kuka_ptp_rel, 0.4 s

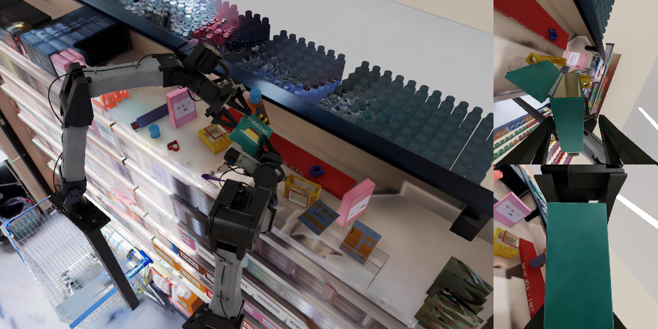R joints 21 107 40 77 -23 -55, 417 -69 241, 71 69 16, 26 -47 84, 36. L joints -23 110 102 -36 44 -65, 420 0 288, 22 -84 -50, 27 -44 86, 64. Camera -190 -532 1023, 50 42 -75, 64 -77 0

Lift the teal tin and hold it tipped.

R: GRIP(0.0)
L: PTP_REL {A1 -0.27, A2 0.05, A3 -0.36, A4 1.07, A5 0.06, A6 -0.37}
L: GRIP(63.9)
